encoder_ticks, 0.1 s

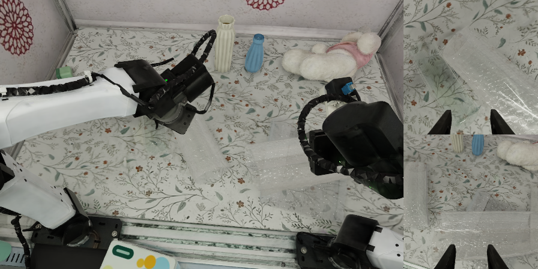R joints 57 43 56 -68 29 35, 161 -191 247, 69 17 -70, 24 -97 0, 36. L joints -48 87 64 -49 -22 -22, 267 102 142, 49 3 -87, -34 -92 -22, 44. Camera -121 3 692, 52 4 -85, 8 -100 0
2701,2535,2683,1278,2374,2445,36,1504,3036,2777,1496,1793,1802,44

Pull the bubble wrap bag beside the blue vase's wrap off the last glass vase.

2830,2599,2696,1265,2447,2564,35,1540,3042,2808,1478,1797,1727,45
